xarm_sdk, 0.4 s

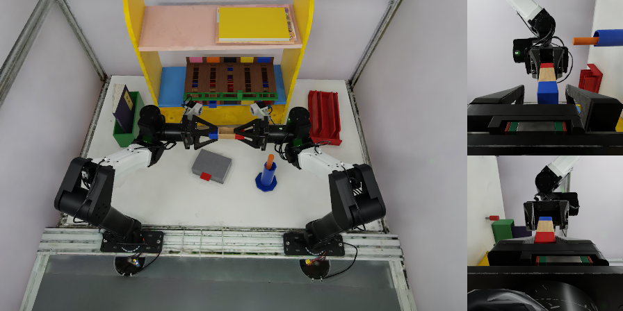R 278 -41 260, 0 100 0, 1 0 100, 24. L 274 35 263, -2 -100 0, 3 0 -100, 55. Camera -198 -24 969, 49 -1 -87, 1 -100 1
right.set_servo_cartesian([278.4, -41.0, 259.8, 90.1, -0.4, 179.8])
right.set_gripper_position(221)
left.set_servo_cartesian([273.7, 34.5, 263.4, -89.9, 1.5, 179.0])
left.set_gripper_position(504)

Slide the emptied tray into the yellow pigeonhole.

right.set_servo_cartesian([278.4, -41.1, 259.7, 90.1, -0.5, 179.8])
right.set_gripper_position(172)
left.set_servo_cartesian([277.0, 31.3, 260.3, -90.4, -0.3, 180.0])
left.set_gripper_position(512)
